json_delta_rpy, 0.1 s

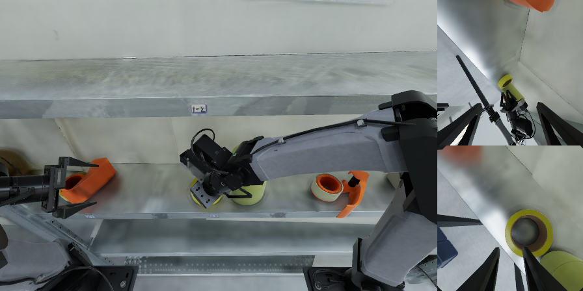R 215 49 76, 34 38 -86, 76 -65 1, 39. L 190 332 150, 52 -60 -61, 76 0 65, 91. Camera -90 -5 557, 72 2 -69, 1 -100 -1

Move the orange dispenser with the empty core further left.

{"right": {"position": {"x": 0.1, "y": 0.3, "z": -0.3}, "grip": 0.44}, "left": {"position": {"x": -0.4, "y": 0.0, "z": -0.1}, "grip": 1.00}}
